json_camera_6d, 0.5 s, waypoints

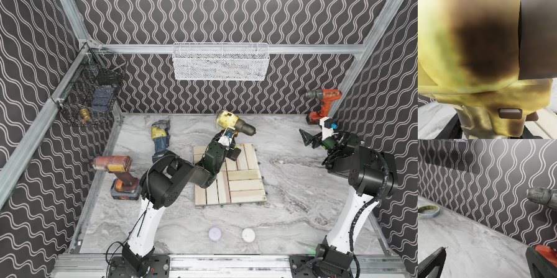R 447 -55 981, -46 -69 57, 88 -44 19, 89. L 79 -16 959, 34 -67 65, 91 42 -5, 47. Camera 876, 0 -63 -78
{"right": {"position": [0.447, -0.055, 0.981], "rotation": [-0.120, -0.583, -0.803, 0.881, -0.436, 0.185], "gripper": 0.089}, "left": {"position": [0.079, -0.016, 0.959], "rotation": [0.241, -0.609, -0.756, 0.907, 0.417, -0.047], "gripper": 0.047}}

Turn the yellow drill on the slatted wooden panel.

{"right": {"position": [0.428, -0.046, 0.972], "rotation": [-0.115, -0.579, -0.807, 0.848, -0.481, 0.224], "gripper": 0.090}, "left": {"position": [0.083, -0.031, 0.932], "rotation": [0.190, -0.556, -0.809, 0.861, 0.490, -0.134], "gripper": 0.002}}
